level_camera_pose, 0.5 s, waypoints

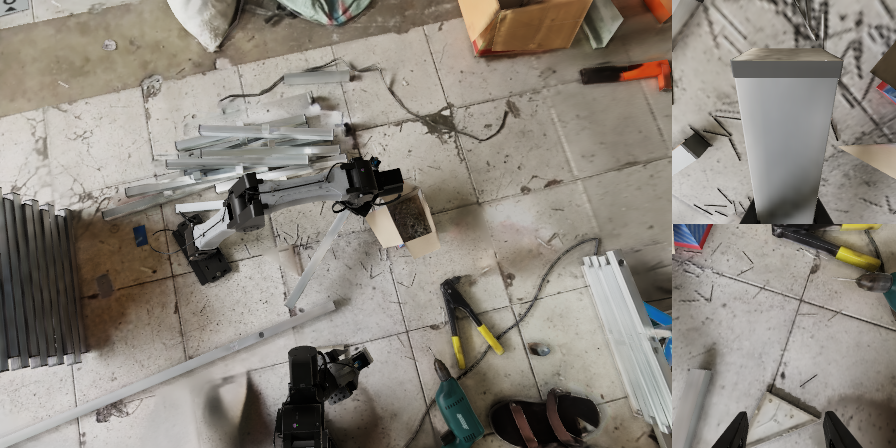R 35 992 -133, 55 78 30, 53 -4 -85, 50. L 45 1069 269, -5 100 7, 85 8 -51, 25. Camera 1169, 0 98 19, 100 0 0
R509748217555578530553496415050 L511767317495600507585508449025

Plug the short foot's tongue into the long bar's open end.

R486767233571563529539499408050 L510774295512599500599488508000
